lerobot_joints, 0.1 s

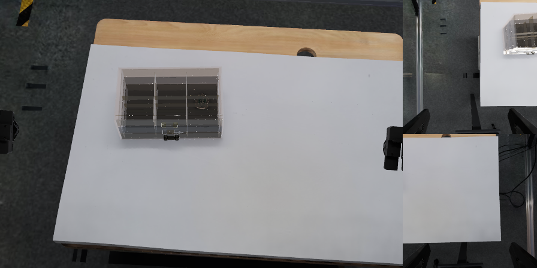R joints -14 78 98 -85 -5 -11, 274 -361 297, 43 -1 -90, -3 -100 -1, 95. L joints 12 77 96 -83 7 11, 277 350 297, 45 -2 -89, -2 -100 1, 95. Camera -57 -26 1050, 41 2 -91, 5 -100 0
{"right_j1.pos": -13.6, "right_j2.pos": 77.9, "right_j3.pos": 97.5, "right_j4.pos": -84.6, "right_j5.pos": -5.2, "right_j6.pos": -10.7, "right_grip.pos": 100, "left_j1.pos": 12.4, "left_j2.pos": 77.0, "left_j3.pos": 96.4, "left_j4.pos": -83.4, "left_j5.pos": 6.5, "left_j6.pos": 11.3, "left_grip.pos": 100}

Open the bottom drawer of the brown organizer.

{"right_j1.pos": -11.3, "right_j2.pos": 76.6, "right_j3.pos": 95.1, "right_j4.pos": -82.6, "right_j5.pos": -4.1, "right_j6.pos": -8.3, "right_grip.pos": 100, "left_j1.pos": 12.4, "left_j2.pos": 77.0, "left_j3.pos": 96.4, "left_j4.pos": -83.4, "left_j5.pos": 6.5, "left_j6.pos": 11.3, "left_grip.pos": 100}
